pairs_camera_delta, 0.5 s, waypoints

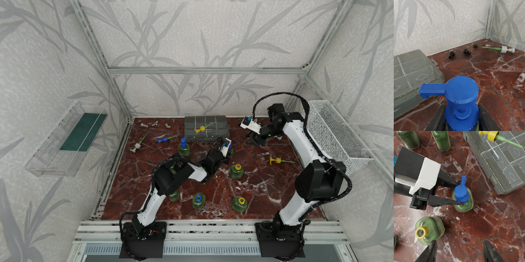R 255 43 817, -57 34 75, 41 -67 62, 47. L 178 93 921, 58 -51 64, 81 44 -38, 32. Camera 886, -1 -64 -77

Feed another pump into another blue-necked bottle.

R: position x=+0 y=+0 z=+0 rotation rx=-0.1 ry=+0.0 rz=+0.1 grip=-1 | L: position x=-3 y=+5 z=+2 rotation rx=-0.1 ry=+0.0 rz=+0.1 grip=-32
